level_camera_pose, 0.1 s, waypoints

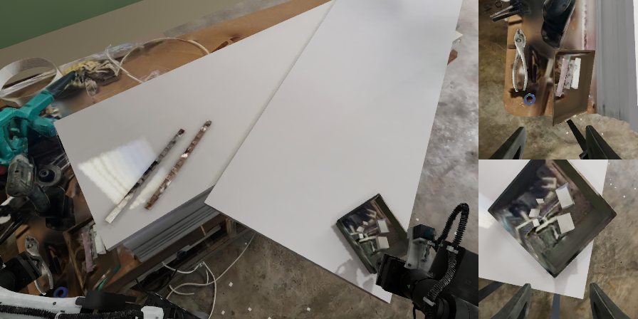R 351 653 94, 12 89 44, 95 3 -32, 59. L -519 697 99, -20 87 46, 81 -11 57, 59. Camera 970, 0 86 50, 100 0 0
R588663274512589544595503468059 L370674275480587546581489557059

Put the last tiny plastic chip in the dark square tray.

R591662269521586547590501457059 L370674275480586546582489557059
